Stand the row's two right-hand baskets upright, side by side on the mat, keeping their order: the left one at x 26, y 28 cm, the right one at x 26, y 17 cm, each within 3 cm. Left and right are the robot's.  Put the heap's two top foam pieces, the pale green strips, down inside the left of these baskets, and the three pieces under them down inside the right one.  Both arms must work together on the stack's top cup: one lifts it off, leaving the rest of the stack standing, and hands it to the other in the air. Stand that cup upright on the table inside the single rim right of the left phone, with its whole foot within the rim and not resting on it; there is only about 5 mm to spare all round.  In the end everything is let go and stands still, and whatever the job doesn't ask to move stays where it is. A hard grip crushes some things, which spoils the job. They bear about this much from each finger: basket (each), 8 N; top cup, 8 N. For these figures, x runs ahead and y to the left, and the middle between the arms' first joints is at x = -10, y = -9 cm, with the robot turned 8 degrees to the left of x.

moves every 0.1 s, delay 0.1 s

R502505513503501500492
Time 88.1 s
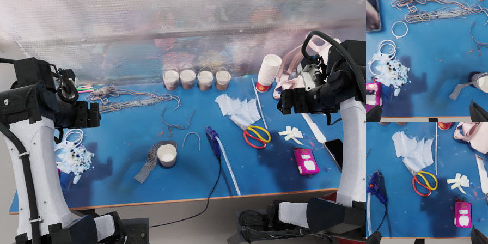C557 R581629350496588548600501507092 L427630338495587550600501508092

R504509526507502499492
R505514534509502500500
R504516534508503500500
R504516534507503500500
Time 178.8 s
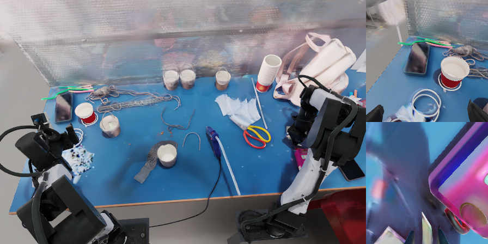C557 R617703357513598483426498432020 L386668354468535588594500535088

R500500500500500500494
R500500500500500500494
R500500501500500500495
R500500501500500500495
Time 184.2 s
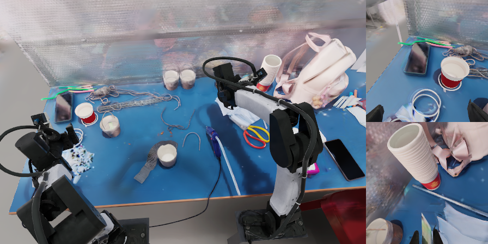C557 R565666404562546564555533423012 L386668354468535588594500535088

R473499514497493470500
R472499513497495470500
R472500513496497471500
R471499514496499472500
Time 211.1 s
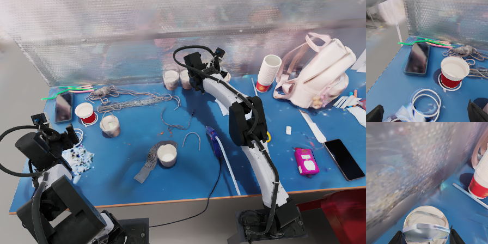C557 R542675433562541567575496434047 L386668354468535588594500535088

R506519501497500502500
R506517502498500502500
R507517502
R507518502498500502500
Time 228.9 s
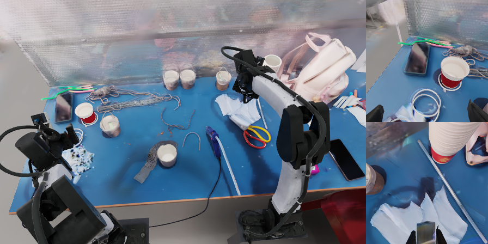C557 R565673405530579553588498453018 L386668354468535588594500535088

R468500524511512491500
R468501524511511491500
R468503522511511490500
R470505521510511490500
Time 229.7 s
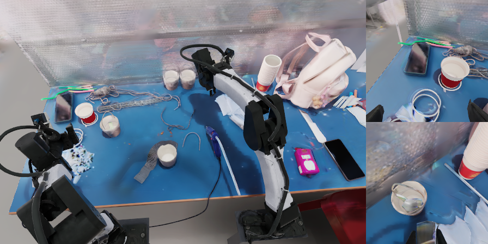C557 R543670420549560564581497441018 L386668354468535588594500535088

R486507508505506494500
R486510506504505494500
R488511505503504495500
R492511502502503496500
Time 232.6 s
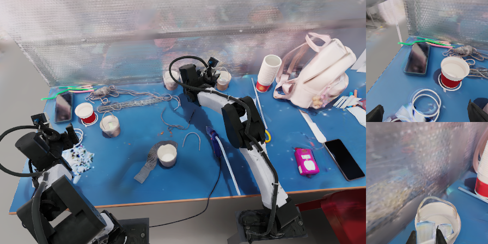C557 R538676433566519573573506432018 L386668354468535588594500535088

R516497500493502489500
R512503501494501493500
R510506502496501496500
R510508502497501497500
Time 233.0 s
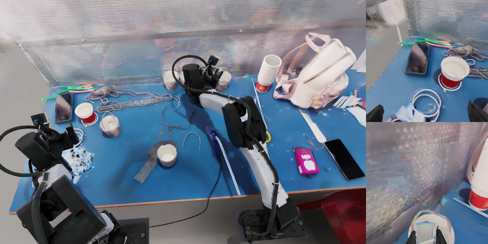C557 R541675433568514572572499431018 L386668354468535588594500535088

R510511503497501498500
R510511503497500498500
R510511503
R511511504
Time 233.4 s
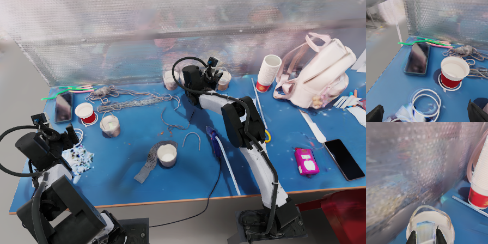C557 R541677433569514571572498431018 L386668354468535588594500535088

R511512505
R511511505
R511508504
R510506504
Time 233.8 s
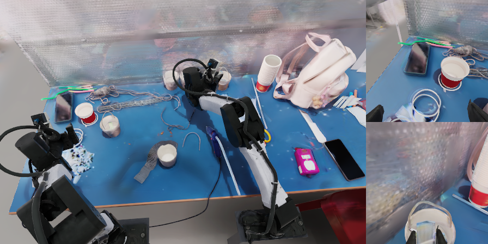C557 R541679433569514571572497431018 L386668354468535588594500535088

R510506504
R509506504
R510506504
R508506503
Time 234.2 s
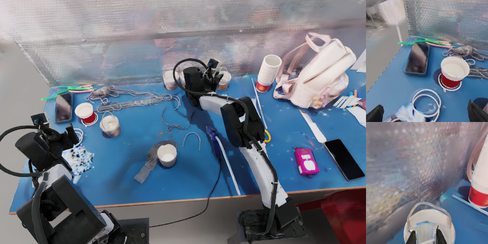C557 R542679433569514571572497430018 L386668354468535588594500535088

R504503503
R498500502
R496499501
R497498501
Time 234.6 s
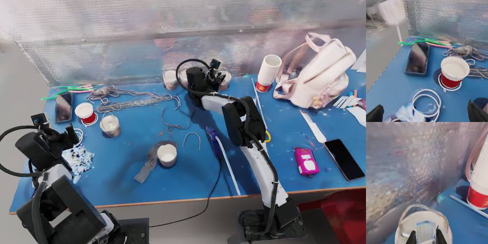C557 R544681434570515570572495430018 L386668354468535588594500535088

R497498500
R498498500
R499498500
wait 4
R500498500501501501514
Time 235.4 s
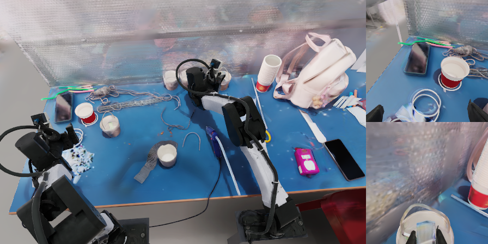C557 R544681434569515571572495431018 L386668354468535588594500535088

R500499500501501501509
hold
R500498500
R500498500
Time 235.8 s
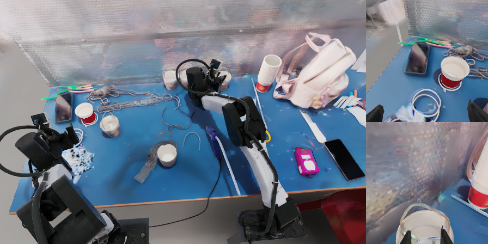C557 R544681434569515571572495431028 L386668354468535588594500535088

R500497500
R500497500
R500498500
hold
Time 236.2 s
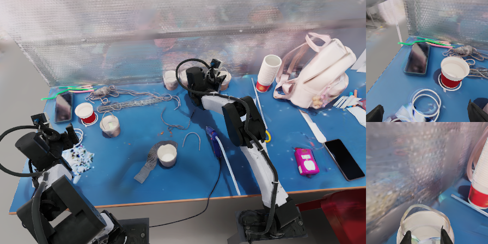C557 R544681434569515571572496431028 L386668354468535588594500535088

R495495495
R489492491500500499500
R484487487
R479482483
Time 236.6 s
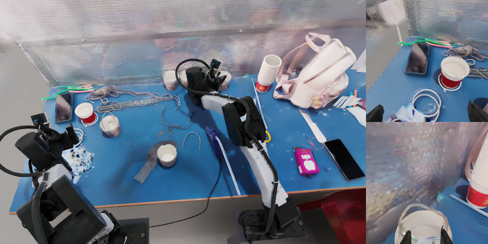C557 R544681433570516570571494430028 L386668354468535588594500535088

R477479480
R480474480503499501500
R484469482504500502500
R488467485504500503500
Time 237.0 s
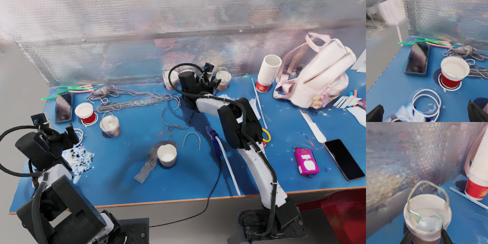C557 R538682429569516570572490431028 L386668354468535588594500535088

R494469492503504505540
R498472498502506507540
R498470504507507511528
R500484506509507511509
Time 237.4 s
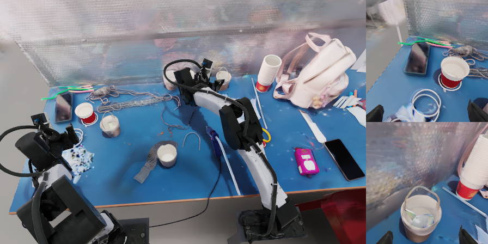C557 R537675427572521567570485430069 L386668354468535588594500535088

R502503506506506509500
R504511507503505507500
R502507505504503506500
R502502504505502505500
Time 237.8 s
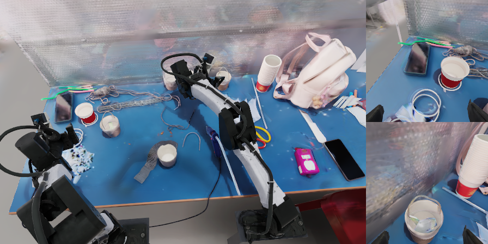C557 R536674428574524563567491426075 L386668354468535588594500535088

R503500502503501503500
R503500502
R503501502
R503501502
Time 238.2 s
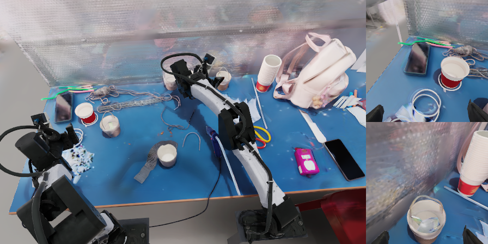C557 R536674428574524563566495425075 L386668354468535588594500535088

R502501502
R501501501
hold
hold
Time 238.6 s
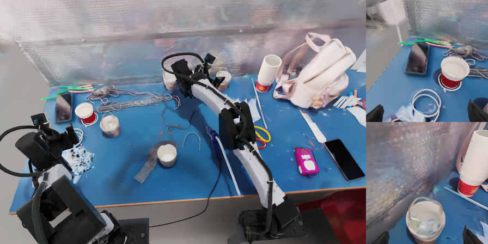C557 R537674429574525563566495425075 L386668354468535588594500535088

hold
R506505506
R513510511
R520516513497500498500
R524521512493500496500
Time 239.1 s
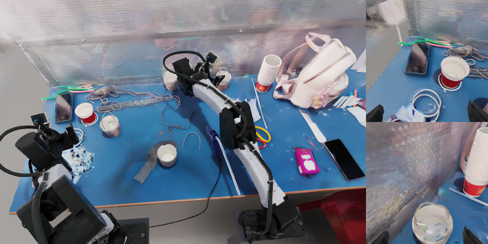C557 R538674432573524564565503424075 L386668354468535588594500535088

R522519512493499496500
R519522512492498496500
R515525510491498495500
R512524508491498495500
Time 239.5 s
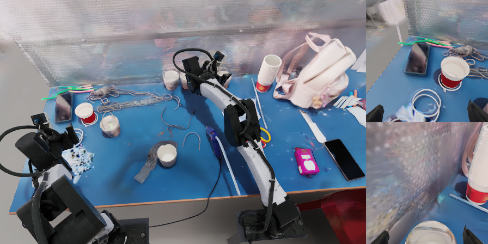C557 R546676437574523563564504424075 L386668354468535588594500535088

R506519504492498496500
R502512501494498497500
R499506500496498498500
R499505500497499498500
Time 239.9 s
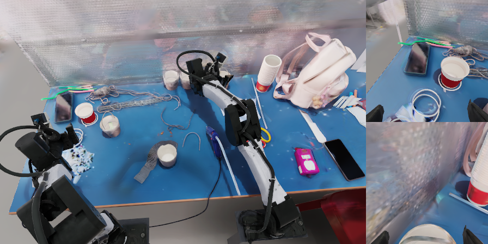C557 R549681439574525563565499424075 L386668354468535588594500535088

R499505499496499498495
R499505499497499498495
R499505499497499499495
R499504499498499499495
